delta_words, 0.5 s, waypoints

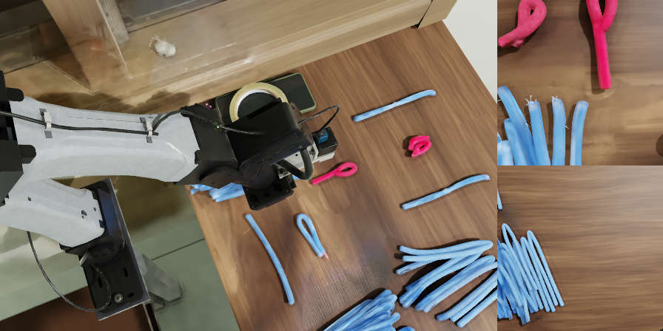R 222 446 -207, 46 88 16, 35 -1 -94, 92. L 52 716 242, 41 90 16, 33 1 -94, 33. Camera 758, 0 94 34, 100 0 0

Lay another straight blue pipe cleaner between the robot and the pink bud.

R tipaway 0 L left 2 down 1 near 1 cw 1 open 1
